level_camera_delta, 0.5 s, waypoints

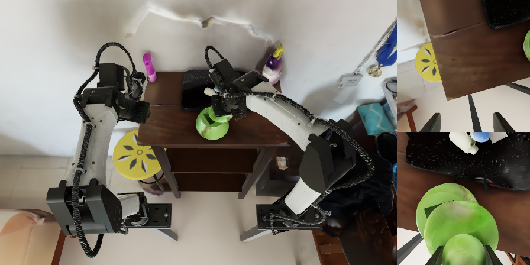R 72 690 455, -10 92 38, 98 3 20, 39. L -206 656 422, 14 89 43, 96 -1 -29, 51. Camera 844, -2 89 47, 100 2 0

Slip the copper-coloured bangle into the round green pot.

R476505501497499495461 L498492500505500500499
